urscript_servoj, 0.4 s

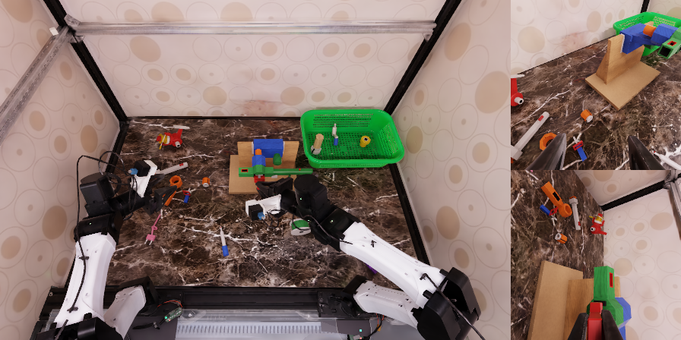R joints 47 66 45 0 -9 -71, 279 -30 233, 59 72 -37, 52 1 85, 10. L joints 15 56 40 -20 52 29, 296 248 224, 70 -62 -35, -67 -75 1, 52. Camera -89 -15 912, 53 0 -85, 0 -100 0
servoj([0.8178, 1.1604, 0.7790, 0.0043, -0.1501, -1.2420]) # right
rq_move(225) # right
servoj([0.2534, 0.9736, 0.6963, -0.3478, 0.9014, 0.5020]) # left
rq_move(108) # left

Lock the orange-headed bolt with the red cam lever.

servoj([0.7689, 1.2317, 0.9819, -0.3388, -0.2986, -1.1103]) # right
rq_move(242) # right
rq_move(109) # left
